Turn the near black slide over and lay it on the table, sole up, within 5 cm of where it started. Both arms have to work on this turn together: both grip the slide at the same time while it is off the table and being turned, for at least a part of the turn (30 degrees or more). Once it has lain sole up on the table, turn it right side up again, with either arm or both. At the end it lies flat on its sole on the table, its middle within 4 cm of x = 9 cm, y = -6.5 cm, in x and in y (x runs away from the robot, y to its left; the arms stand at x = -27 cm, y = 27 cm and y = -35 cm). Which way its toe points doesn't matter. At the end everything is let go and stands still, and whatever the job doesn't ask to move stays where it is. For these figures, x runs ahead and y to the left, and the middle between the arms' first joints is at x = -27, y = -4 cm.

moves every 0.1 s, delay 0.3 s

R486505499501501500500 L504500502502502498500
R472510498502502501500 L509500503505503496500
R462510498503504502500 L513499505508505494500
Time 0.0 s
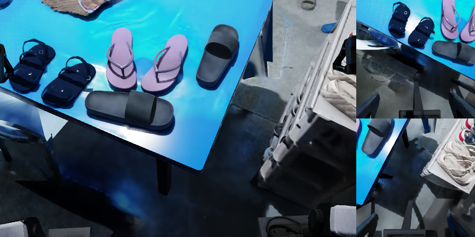C560 R594611344498590544600499505092 L419609334499589546600498507092

R475502497504506501500 L512495502507504494500
R476502497505508501500 L514493501508504494500
R473505498505508501500 L516493503509505493500
R465508497505508502500 L517494503510506492500
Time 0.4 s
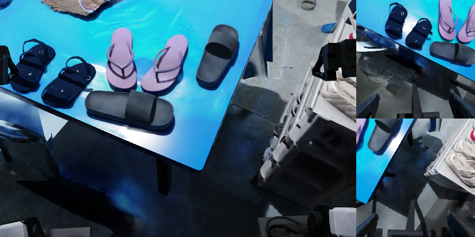C560 R584615343496590543600500509092 L421611335502588548600495505092

R478503499505509502500 L514494502508505494500
R478504499505509502500 L515494502508505493500
R474504500506509502500 L515494503509505493500
R466507499506508502500 L517494503510506492500
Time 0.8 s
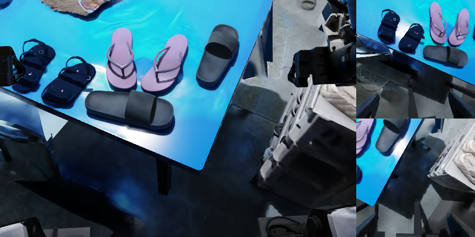C560 R574618342496589545600500508092 L424611336508584553599490501092

R478503500505509502500 L514493501508505493500
R479505501505510502500 L515493501508505493500
R473508503505509502500 L515493502509505493500
R465512502504508502500 L517494502510505492500
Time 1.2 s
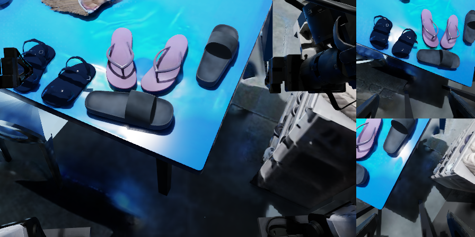C560 R563622341496588547600501506092 L428611337516579559599484495092

R477509503503508501500 L514493500507504493500
R477508503504509501500 L515493500507504492500
R472508504506508502500 L516493501508505491500
R463512503506507502500 L518494501509505490500
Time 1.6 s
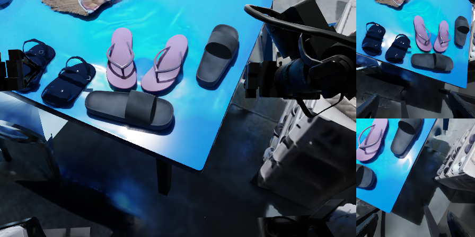C560 R552626341497587549600502502092 L431611338523574563597479489092

R476509503504507501500 L515493499507504492500
R476508503504508502500 L515493499507505492500
R471508504505508502500 L516492500508505492500
R462511503506507503500 L518493500509506491500
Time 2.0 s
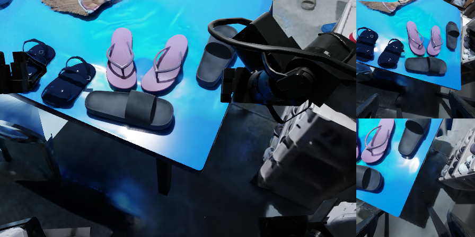C560 R542630341498586552600503500092 L434611339530568567595474484092

R473505505506506503500 L514493499507504492500
R473501506507507504500 L516493498506505492500
R468501506507507504500 L517493499507506491500
R458505506507506504500 L519493499509507491500
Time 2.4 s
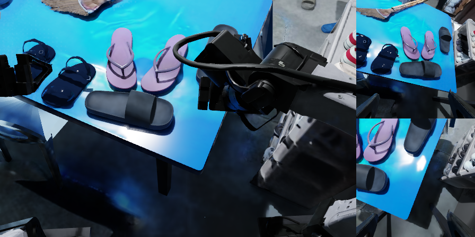C560 R532636340500585552600502497092 L437611340536561570593470479092

R468499507507506505500 L517493498506506492500
R469497508507506505500 L518493497506506492500
R464497508508506506500 L519493498507506491500
R456502508508506506500 L520494497508507490500
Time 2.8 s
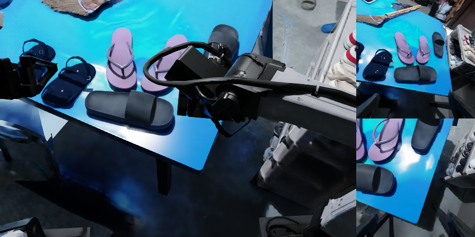C560 R524641340502584554600502494092 L439611340541555573591467474092

R468500506507505505500 L517494496505506492500
R468500507507505505500 L517494496505506492500
R463499509508506506500 L518493497507506492500
R455504509508505506500 L520494496508507491500
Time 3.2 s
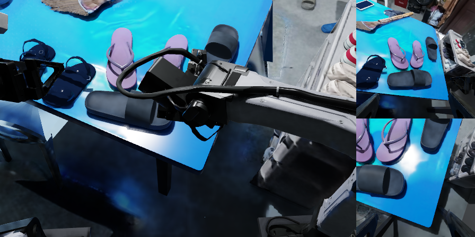C560 R514645340502583556600503491092 L443611341547547575588464468092

R467502506506505505500 L517494495505506492500
R468502508506505505500 L517495495504506492500
R464502510507505506500 L517494496505507492500
R461507510507504505500 L518495495506507491500
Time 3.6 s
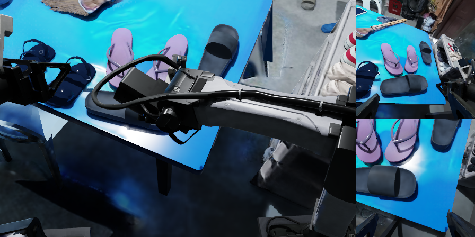C560 R502651341503581558599504489092 L447610341553537576583461461092

R469506507506504504500 L515496495504506492500
R475504510506504504500 L515496494503506493500
R478500512506503505500 L513495495503505494500
R479501512506503504500 L513495495503505494500
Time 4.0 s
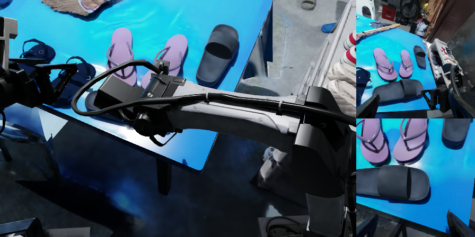C560 R493656343503580560599506486092 L451610341558529576579459455092

R482502511505503503500 L511495495503504495500
R484501510505502503500 L510495495502504495500
R486499509505502504500 L509495495502504496500
R487497509505502504500 L509495495502504496500
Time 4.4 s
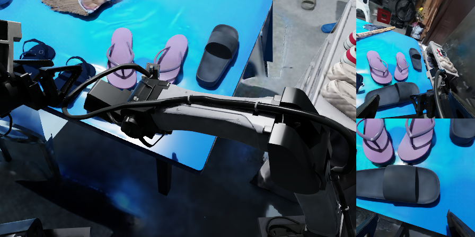C560 R489659345503579561599507485092 L453610341561524575576458451092

R487496510505502503500 L509495496503504497500
R487497510505502503500 L508495496503504497500
R488497510505502503500 L508495496502504497500
R490495508505502503500 L507495495501503497500
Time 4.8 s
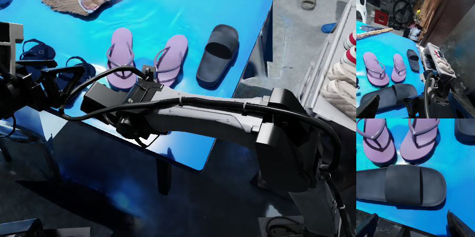C560 R486663346504579561598508484092 L454610341563521574574456449092

R491493508505502503500 L506495495501503498500
R492491507505502503500 L505494495501503499500
R492491507504502503500 L505494496502503499500
R493492507504502503500 L505495497
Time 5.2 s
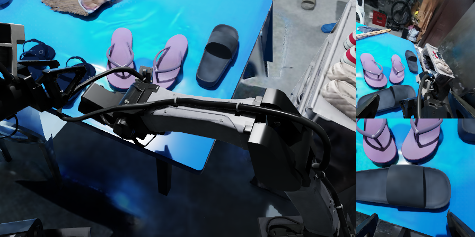C560 R485664347504579561598508484092 L455610341565519574573455448092

R493493506504502503500 L503496498
R496495505503502502500 L501499499
R497496503502501502500
R498497502
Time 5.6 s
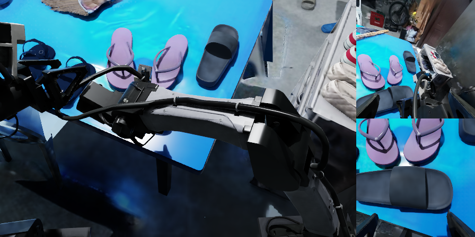C560 R484664348503578562598509484092 L456609340566518573571456446092

hold
hold
hold
R498508507500501500500
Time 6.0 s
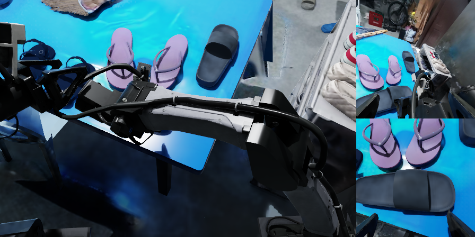C560 R483663349503577564598511483092 L457609340567517572571455445092

R497516514
R498522518
R502524519499501498500
R504519518
R503511511
